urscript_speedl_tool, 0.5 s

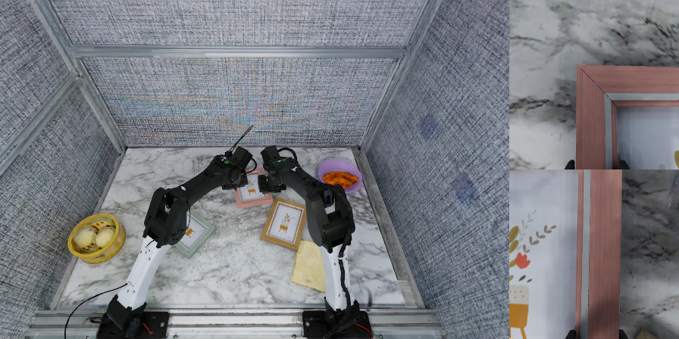R 49 830 586, -19 93 32, 97 13 18, 25. L -80 837 625, 0 88 48, 97 -11 20, 25. Camera 890, 0 77 64, 100 0 0

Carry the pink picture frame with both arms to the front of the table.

speedl(in_tool([0.041, -0.008, -0.042, 0.00, 0.09, 0.00]), a=5) # right
rq_move(204) # right
speedl(in_tool([0.048, 0.020, -0.039, -0.06, 0.09, -0.04]), a=5) # left
rq_move(201) # left
